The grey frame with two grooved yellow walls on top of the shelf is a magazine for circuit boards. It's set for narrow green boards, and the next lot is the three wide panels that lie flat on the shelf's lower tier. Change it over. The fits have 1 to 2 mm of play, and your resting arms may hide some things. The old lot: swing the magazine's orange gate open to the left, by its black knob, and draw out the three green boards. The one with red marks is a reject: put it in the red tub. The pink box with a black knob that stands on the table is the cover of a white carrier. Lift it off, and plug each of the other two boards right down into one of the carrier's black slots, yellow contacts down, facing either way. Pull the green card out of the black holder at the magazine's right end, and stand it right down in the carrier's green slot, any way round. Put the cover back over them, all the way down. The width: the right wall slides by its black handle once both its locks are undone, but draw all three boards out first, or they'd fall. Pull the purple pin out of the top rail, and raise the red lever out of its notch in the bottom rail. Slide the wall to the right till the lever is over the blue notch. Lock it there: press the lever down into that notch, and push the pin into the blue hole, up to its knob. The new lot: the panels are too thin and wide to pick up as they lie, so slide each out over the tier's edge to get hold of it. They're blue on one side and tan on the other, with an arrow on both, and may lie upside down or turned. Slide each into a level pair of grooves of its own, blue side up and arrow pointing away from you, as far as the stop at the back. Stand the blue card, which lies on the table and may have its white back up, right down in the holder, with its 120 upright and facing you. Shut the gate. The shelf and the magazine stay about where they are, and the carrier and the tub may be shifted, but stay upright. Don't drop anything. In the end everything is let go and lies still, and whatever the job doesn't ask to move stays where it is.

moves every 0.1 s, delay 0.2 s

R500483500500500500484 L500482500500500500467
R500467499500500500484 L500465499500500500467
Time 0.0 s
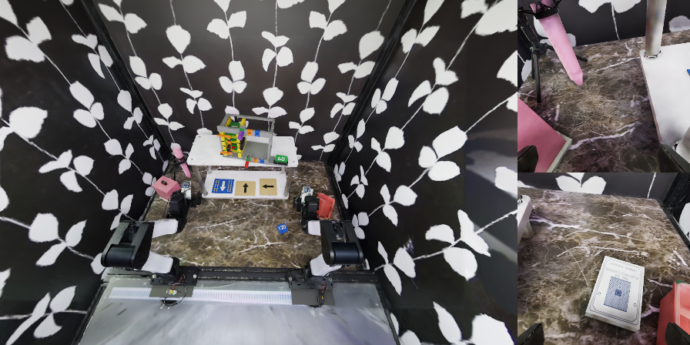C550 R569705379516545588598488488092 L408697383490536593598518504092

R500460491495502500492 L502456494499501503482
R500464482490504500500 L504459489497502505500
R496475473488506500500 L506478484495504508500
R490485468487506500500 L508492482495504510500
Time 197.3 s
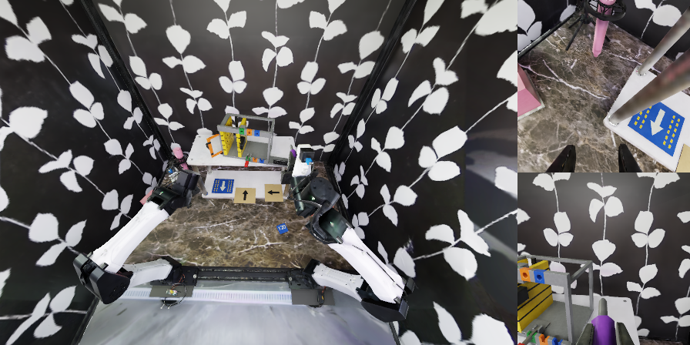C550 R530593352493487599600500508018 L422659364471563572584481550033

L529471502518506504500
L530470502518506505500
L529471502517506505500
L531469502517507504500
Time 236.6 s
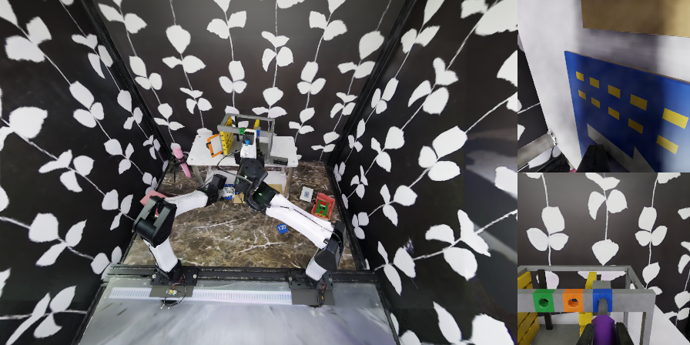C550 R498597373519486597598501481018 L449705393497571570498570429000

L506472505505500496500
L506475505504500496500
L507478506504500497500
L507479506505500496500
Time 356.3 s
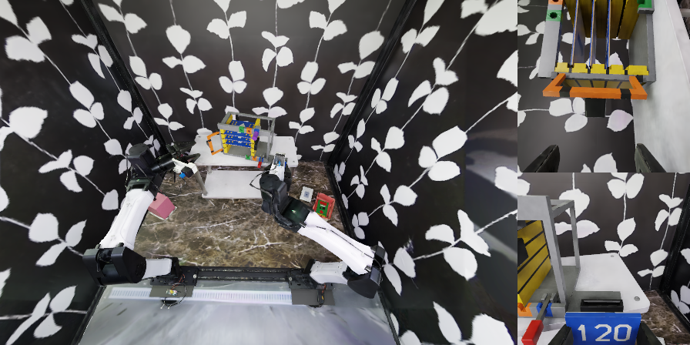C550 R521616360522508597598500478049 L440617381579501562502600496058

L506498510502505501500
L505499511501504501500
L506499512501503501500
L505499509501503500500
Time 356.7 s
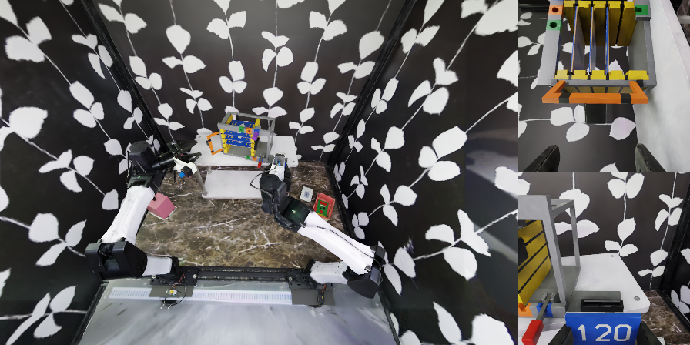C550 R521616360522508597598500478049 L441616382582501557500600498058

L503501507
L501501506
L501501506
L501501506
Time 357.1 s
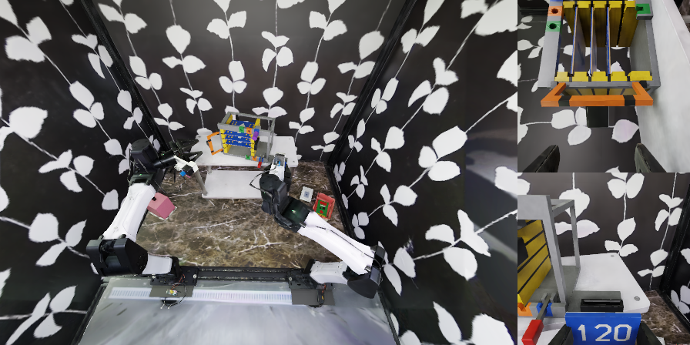C550 R521616360522508597598500478049 L442616383583501556500600499058

L501500505
L501498502
L501496500
L501497499
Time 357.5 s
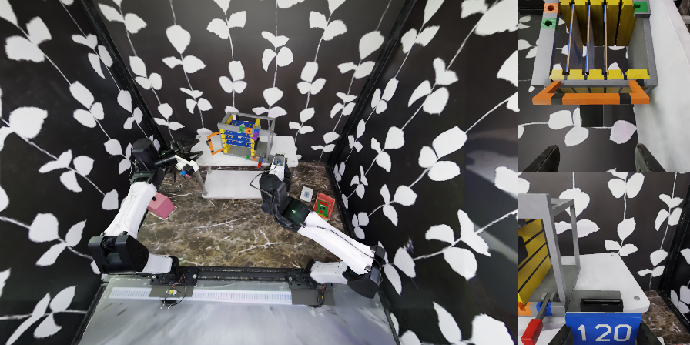C550 R521616360522508597598500478049 L442617385583501555500600499058

hold
hold
hold
R501499511
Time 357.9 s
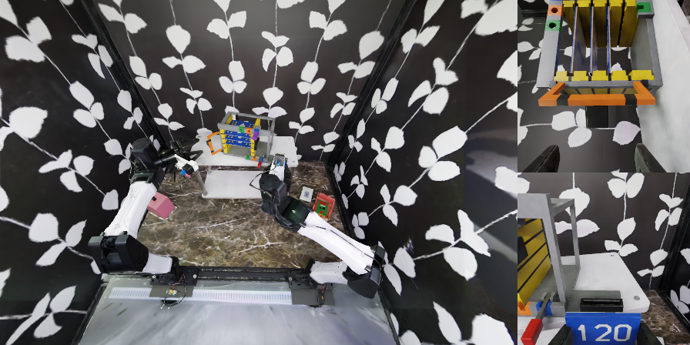C550 R521616360522508597598500478049 L442616385584500555500600500058

R503498522
R505497532
R507492536502500502490
R505485532504499504490
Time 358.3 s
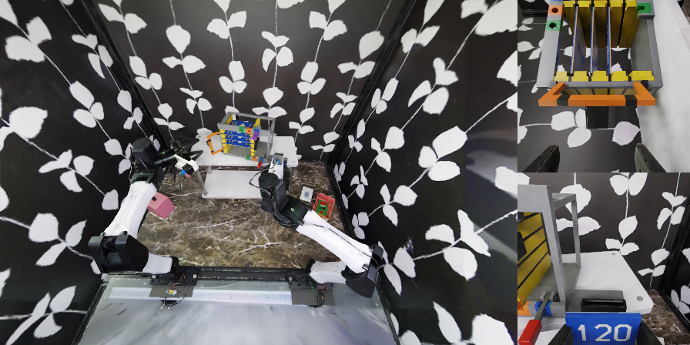C550 R521618363522510597598498478049 L442616385584500555500600500058

R503482528505498504490
R502481523505498504490
R502486518505498503490
R502490513505498503490
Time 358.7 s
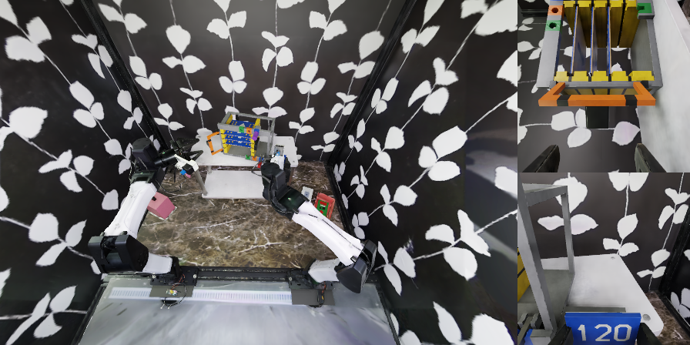C550 R524620373524511597597497477049 L442616385584500555500600500058

R502492510504499503490
R502494507504499503490
R502499506503500502490
R502502504
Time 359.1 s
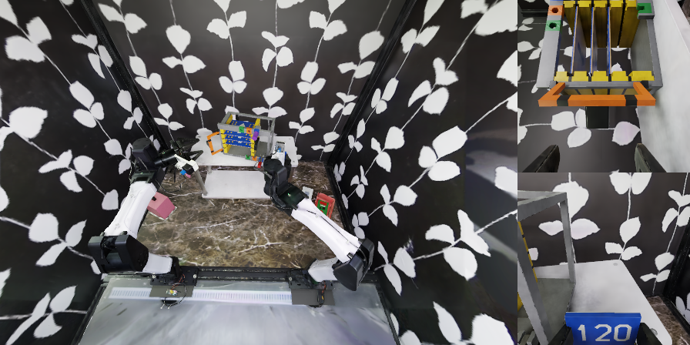C550 R524619377522510597597499478049 L442616385584500555500600500058

R503502503
R503501503503500502490
R504496502503500502490
R504493502503500502490
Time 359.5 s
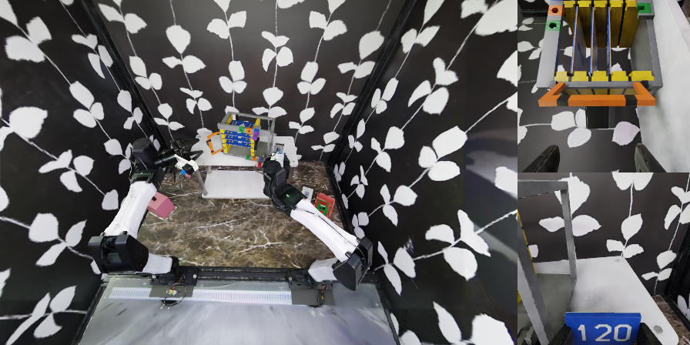C550 R523622378522510597598498478049 L442616385584500555500600500058

R505493501
R505493501
R505493501
R505493501
R504493500
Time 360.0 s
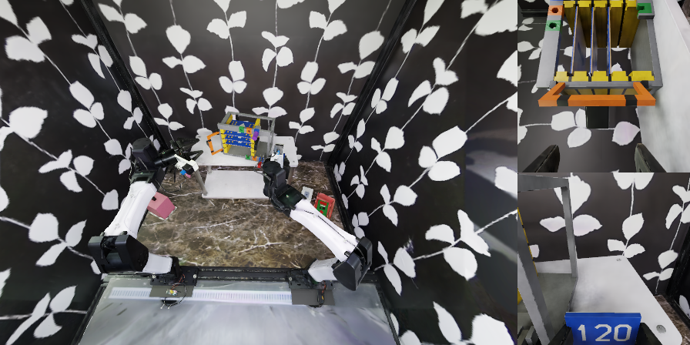C550 R523623378522510597598499478049 L442616385584500555500600500058

R503493499
R502494499
R502495499
R502497499
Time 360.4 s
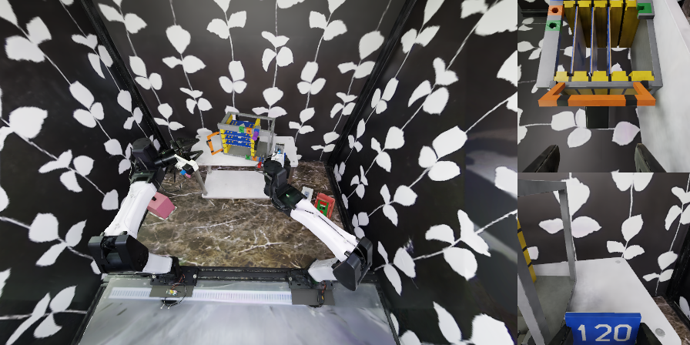C550 R524622378522509597598500478049 L442616385584500555500600500058

hold
hold
hold
L507501504
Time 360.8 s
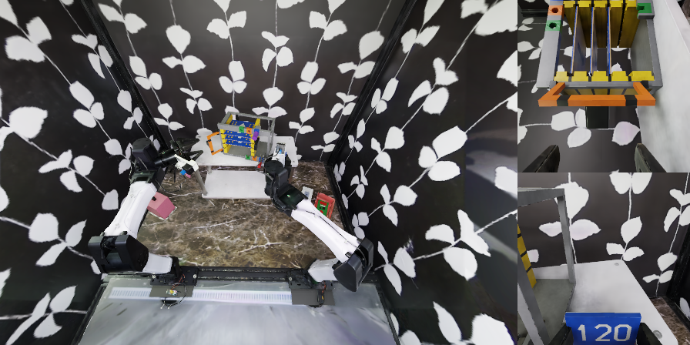C550 R524621378522508597598501478049 L442616385584500555500600500058

L513500508
L516500511
L512499513
L506496511
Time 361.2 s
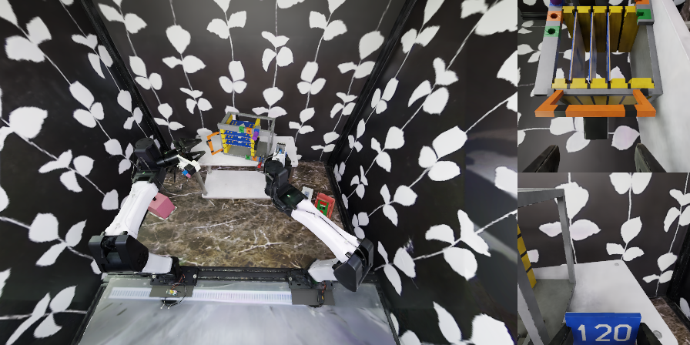C550 R524621378522508597598501478049 L445617385585501553500600499058

L504493509
L505492509
L506493509
L506495510
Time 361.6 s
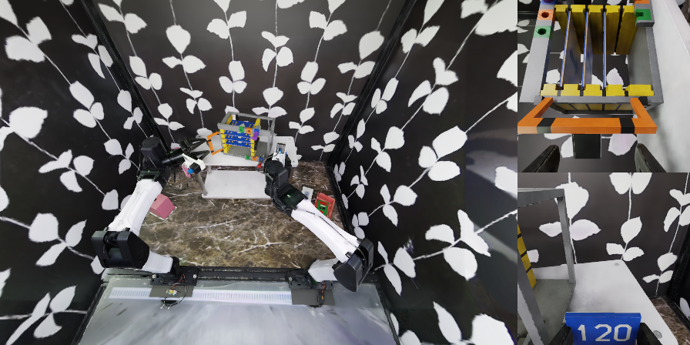C550 R524621378522508597598501478049 L449617387584501554500600498058

L506495509
L503494508
L501494506502499500495
L499494505502499500495
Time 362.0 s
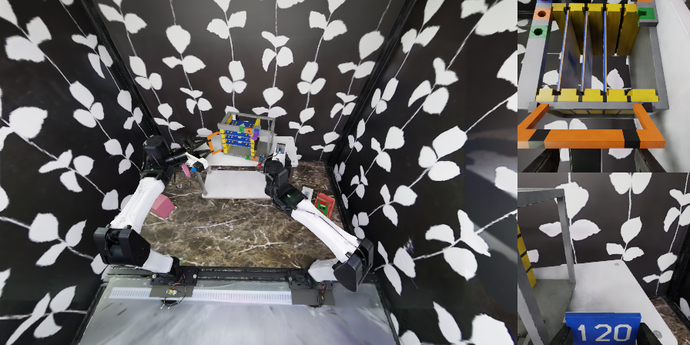C550 R524621378522508597598501478049 L451618389584501554500600497058

L499494504502499500495
L499494504502499500495
L499493504502499500495
L499495503502499500495
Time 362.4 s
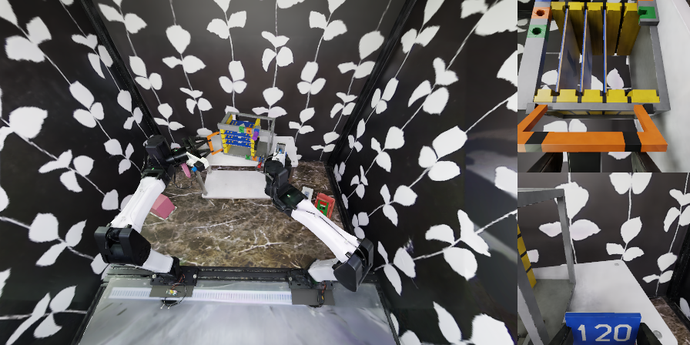C550 R524621378522508597598501478049 L452617389584501554500600498051

L499497502501500500495
L500499501501500500495
L500499500501500500495
L500499500501500500495
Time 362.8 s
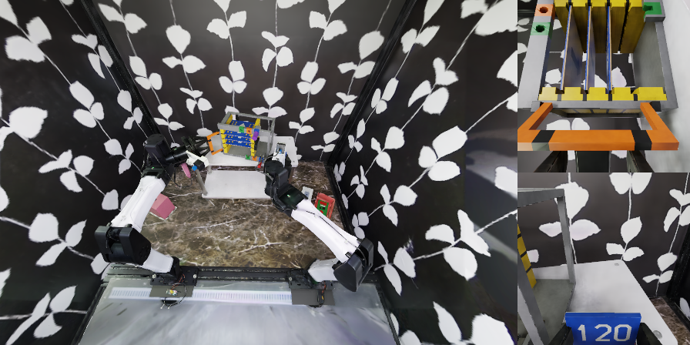C550 R524621378522508597598501478049 L451616390584501554500600499044

L500499499501500500495
L500499499501500500495
L500499499501500500495
L500499500500500500495
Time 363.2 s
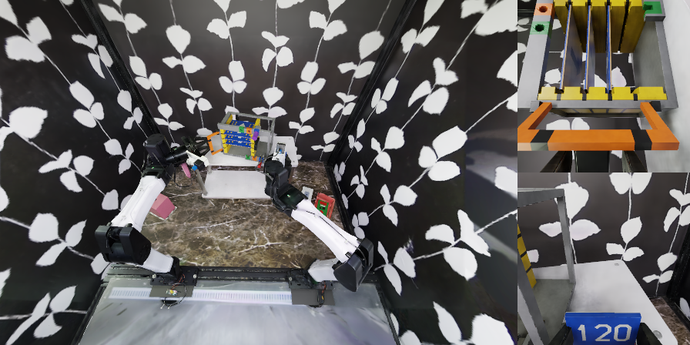C550 R524621378522508597598501478049 L451616390584501554500600499037

hold
hold
hold
hold
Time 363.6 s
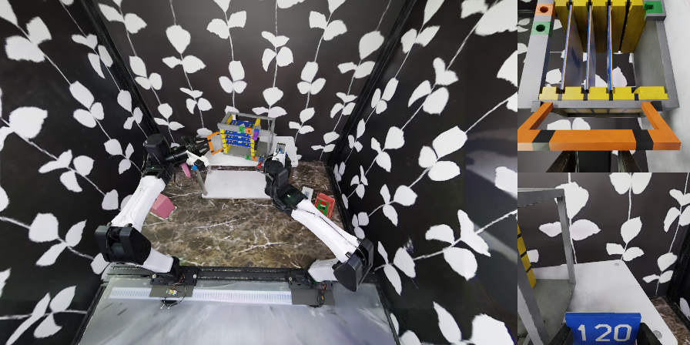C550 R524621378522508597598501478049 L451616390584500554500600499032

R502501500
R504502501
R504502500
R502501500
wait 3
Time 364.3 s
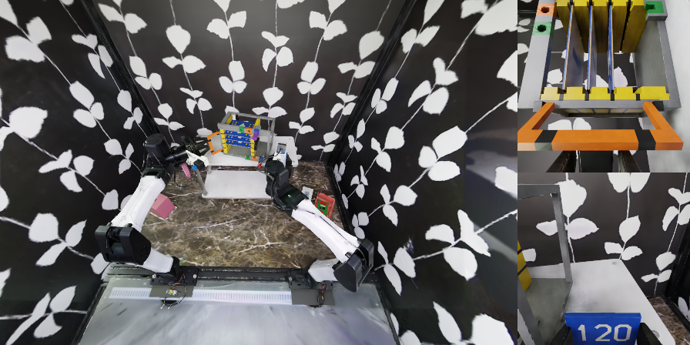C550 R525622379522508597597500478049 L451616390584500554500600499032

hold
hold
hold
hold
hold
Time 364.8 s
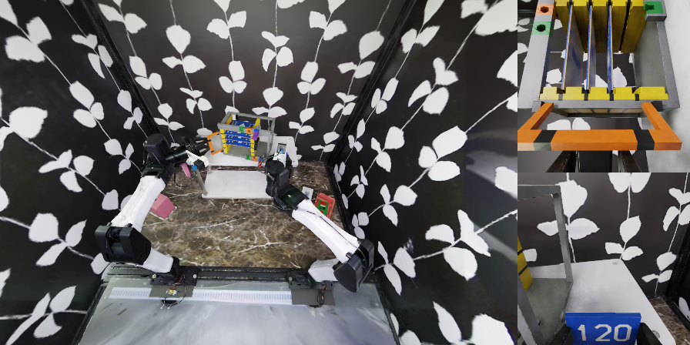C550 R525621378522508597598500478049 L451616390584501554500600499032

R500501500
R500503500
R500504500
R500504500
R500504500
R500506500
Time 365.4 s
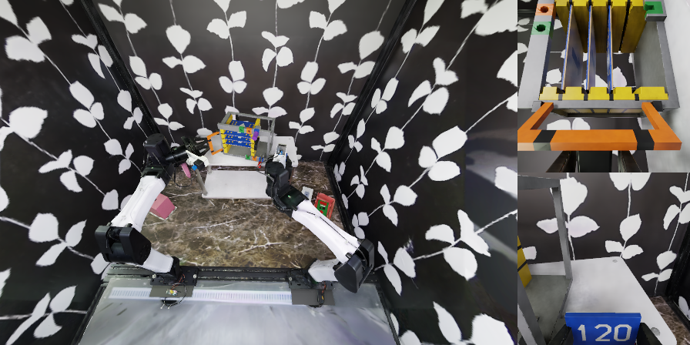C550 R525623378522509597598500478049 L451616390584501554500600499032

R500504500
R500504500
R500504500
R500503500
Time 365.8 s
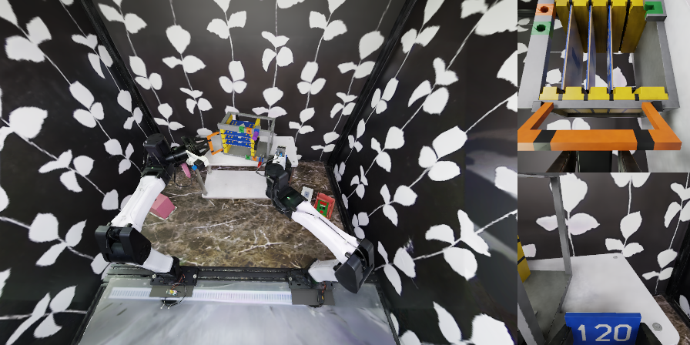C550 R525625378522509597598500478049 L451616390584501554500600499032

hold
hold
hold
hold
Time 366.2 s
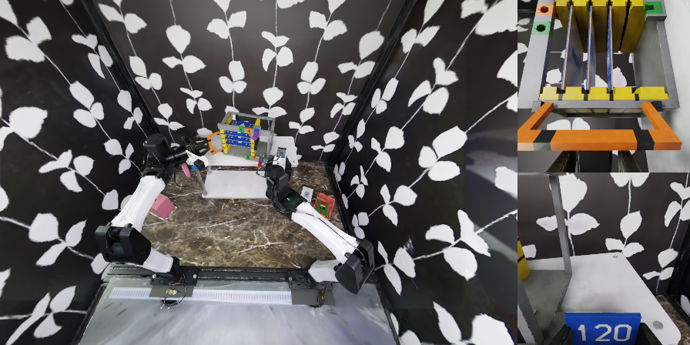C550 R525626378522508597598501478049 L451616390584501554500600499032

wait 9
R500501500500501500516 L500500500500500500495
R500501500500501500516 L500500500500500500495
R500501500500501500514 L500500500500500500495
L500500500500500500495
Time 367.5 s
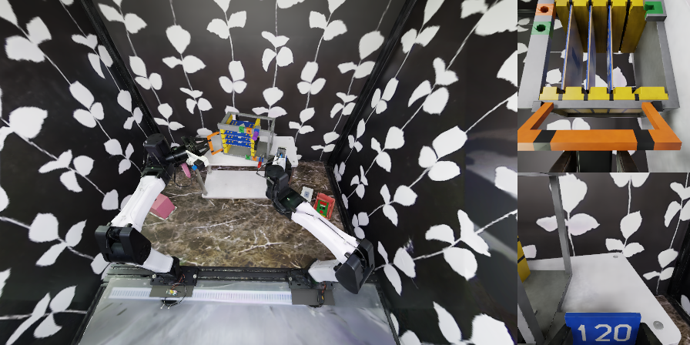C550 R525626378522508597598501478056 L451616390584501554500600499028

L500500500500500500495
L500500500500500500495
L500500500500500500495
L500501500500500500495
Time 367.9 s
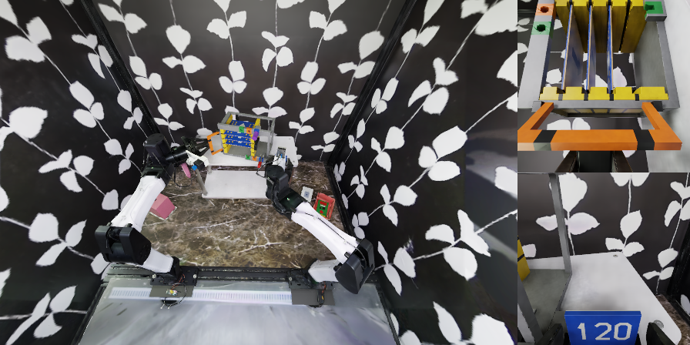C550 R525626378522508597598501478064 L451616390584501554500600499022

L500501500500500500495
L500501500500500500509
hold
R497499491
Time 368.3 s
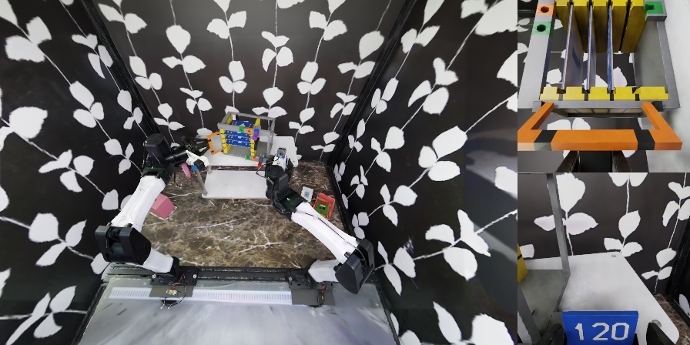C550 R526626378523508597597501477064 L451616390584501554500600499022

R495498481
R494498472
R496497467
R502496476
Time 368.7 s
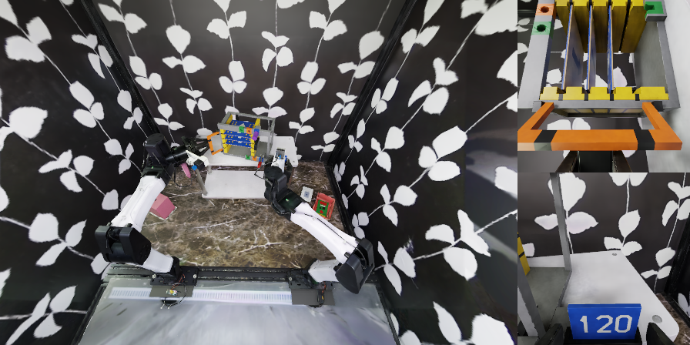C550 R524627376523508597597500477064 L451616390584501554500600499022

R505498486
R505502494 L502501494500498500500
R502503495 L504501488500496500500
R501503496 L508501484500494500500
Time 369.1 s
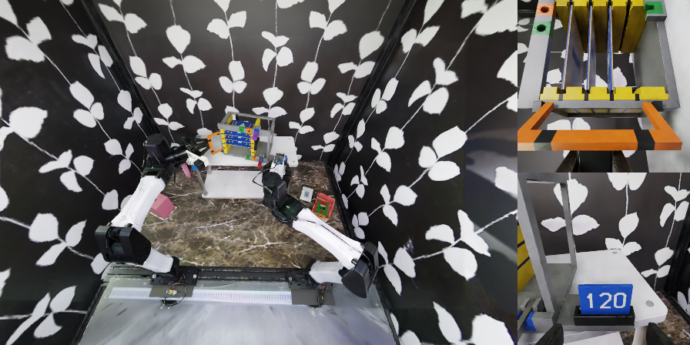C550 R523625370523506597597501477064 L451616390584501554500600499022

R501502496 L510501481499493500500
R501500497 L513501481499494500500
R501499498 L515501481499494500500
L517501484499494500500
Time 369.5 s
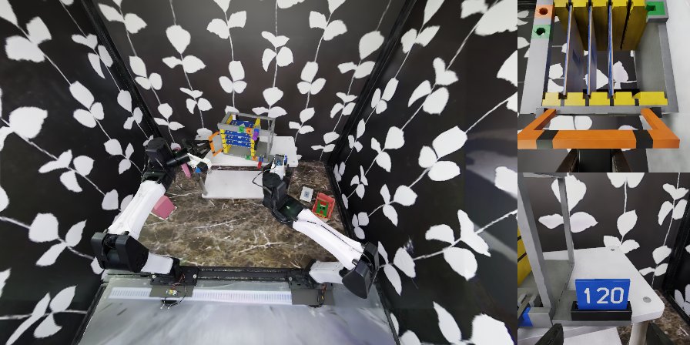C550 R524626369523507597597500477064 L453616387579500561500600500022

L518501486498494500500
L518501489498494500500
L517501491498493500500
L517501494499493500500
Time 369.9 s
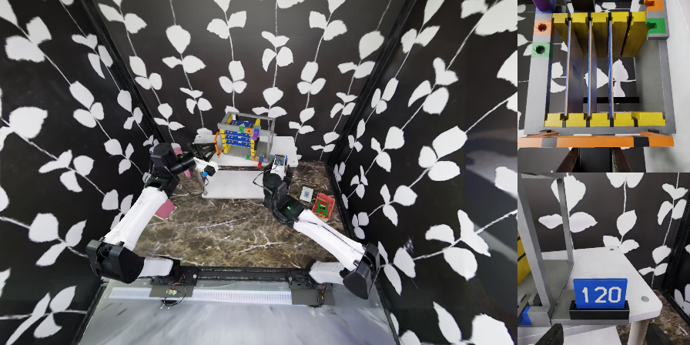C550 R524626369523508597597501477064 L459616383575500566500600500022

L518501495499493499500
L519501498499494499500
L519500500499494499500
L517500501499495499500
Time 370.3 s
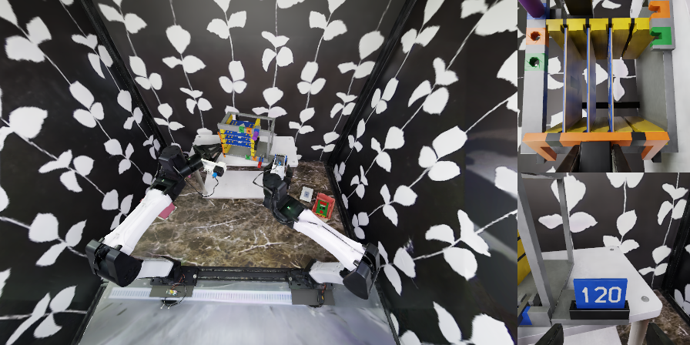C550 R524626369523508597597501477064 L464616383569500572500600500022

L517500503499497499500
L516500505499498500500
L515500506499498500500
L513500507499498500500
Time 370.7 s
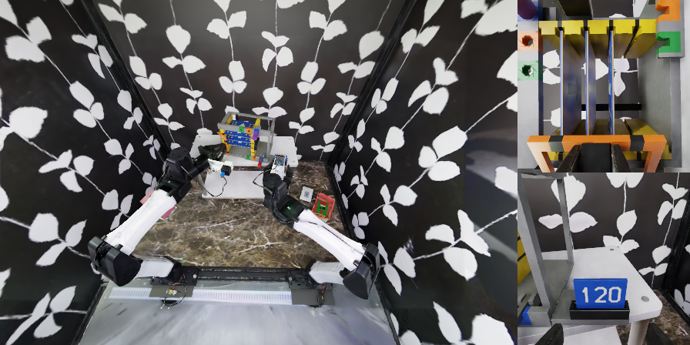C550 R524626369523508597597501477064 L468616384563500577500600500022

L512500507499497499500
L512500508
L511500509499497499500
L509500506
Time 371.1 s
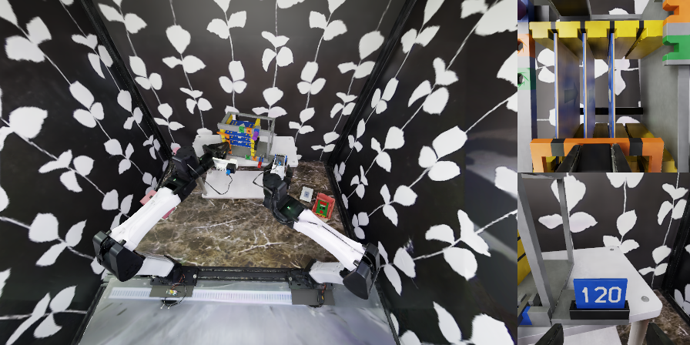C550 R524626369523508597597501477064 L471616386560500580500600500022

L507500503
L506500502499501500516
L506500501499501500516
L504499502500501499510
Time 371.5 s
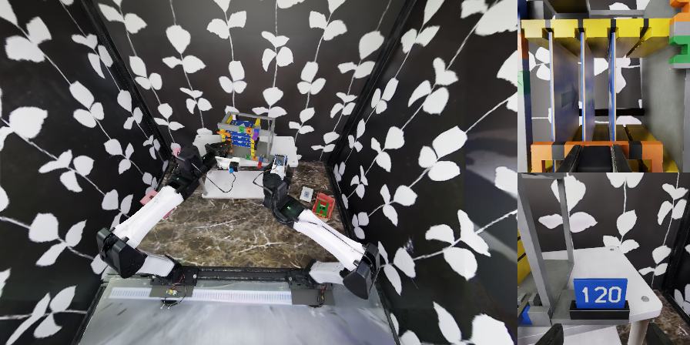C550 R524626369523508597597501477064 L472616388558501581500600500025

L502496502
L502496502
L501496502
L501497502
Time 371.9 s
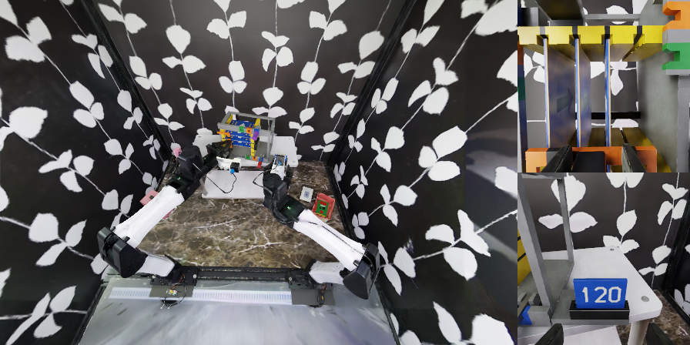C550 R524626369523508597597501477064 L473617387559502581499600498038

L500497501
L495498493
L491498487
L487498483
L487498483
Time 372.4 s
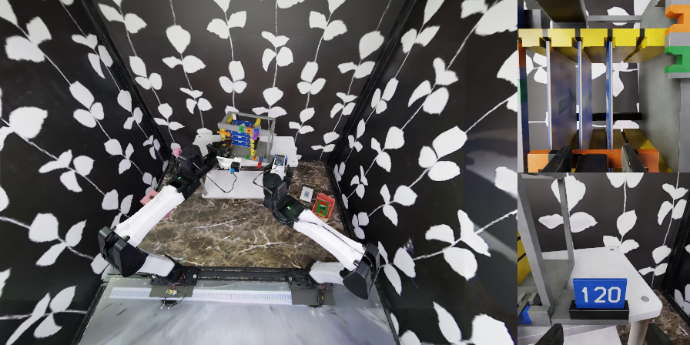C550 R524626369523508597597501477064 L474617388559501581500600498038

L487494482
L488495482
L488499483
L488500484
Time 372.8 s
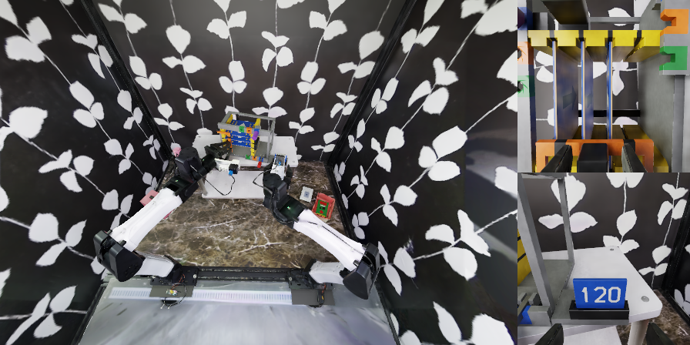C550 R524626369523508597597501477064 L472616385559501581500600499038

L488500485
L488501485
L488502485
L489503488
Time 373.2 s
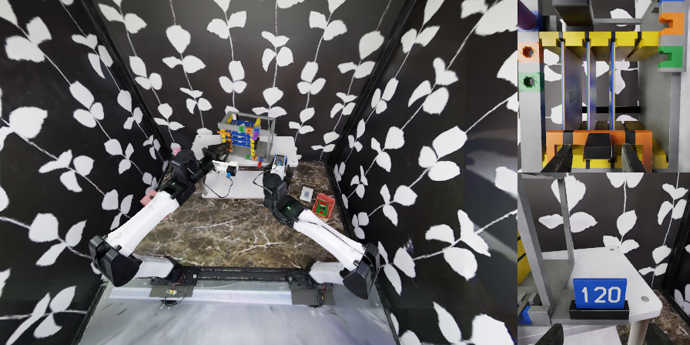C550 R524626369523508597597501477064 L471616382559500581501600500038

L491503490
L492504492
L493505493
L493505493
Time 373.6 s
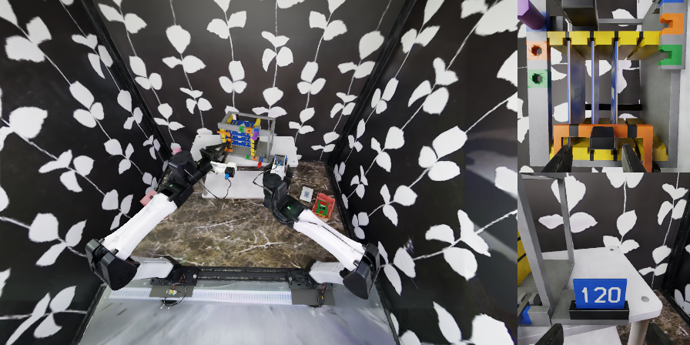C550 R524626369523507597597501477064 L470615380559499581501600501038

L493505493
L494503494
L496501496
L498502498
L500503500
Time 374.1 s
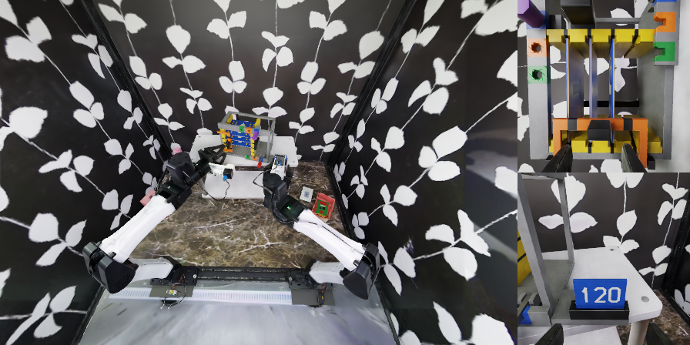C550 R524626369523507597597501477064 L468615379559499581501600500038

L500503500
hold
hold
hold
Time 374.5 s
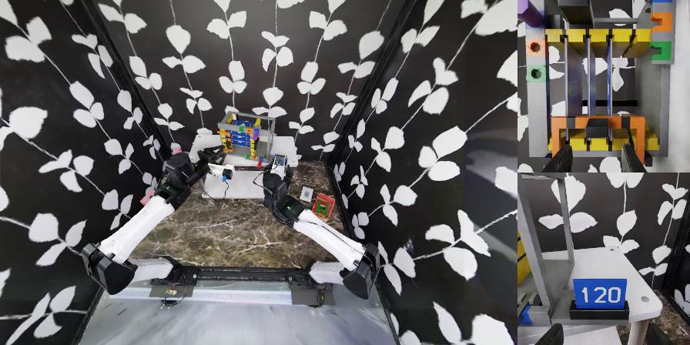C550 R524626369523507597597501477064 L468616379559500580500600499038

hold
hold
hold
hold
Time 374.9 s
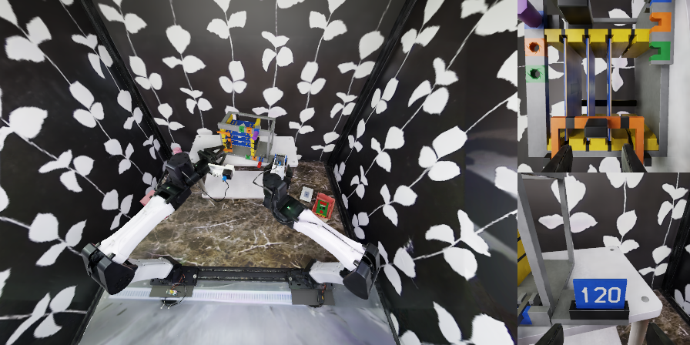C550 R524626369523507597597501477064 L468616379559501580500600499038

hold
hold
hold
hold
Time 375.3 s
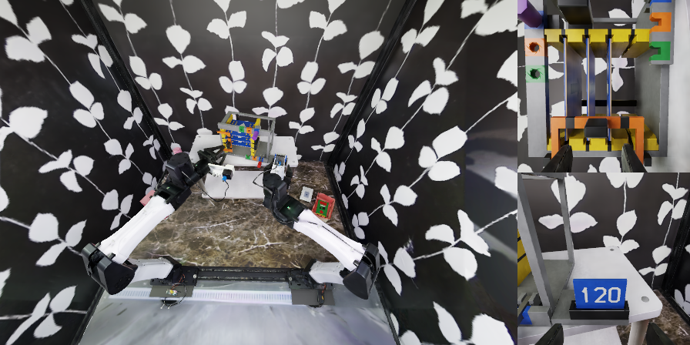C550 R524626369523507597597501477064 L468616379559501580500600499038

hold
hold
hold
hold
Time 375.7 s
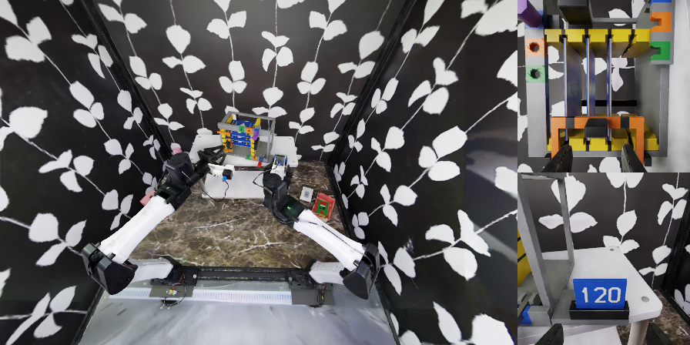C550 R524626369523507597597501477064 L468616379559501580500600499038

done
